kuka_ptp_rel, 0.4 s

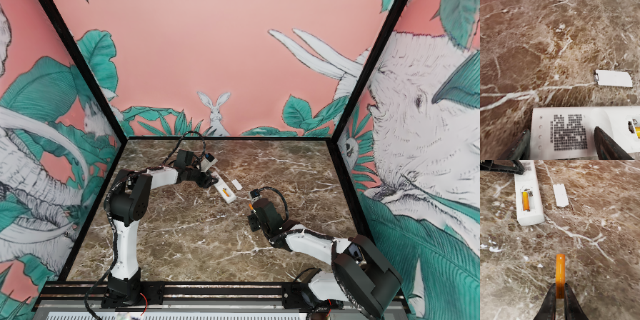R joints 40 75 29 3 12 11, 281 -114 65, 67 30 -68, 40 -91 0, 9. L joints -20 125 79 -5 33 22, 476 73 27, 36 -67 -65, -80 -58 16, 64. Camera -119 -57 880, 63 0 -77, 1 -100 0

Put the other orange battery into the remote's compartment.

R: PTP_REL {A1 -0.92, A2 13.18, A3 17.20, A4 -8.08, A5 -4.21, A6 -3.77}
R: GRIP(3.6)
L: GRIP(63.5)
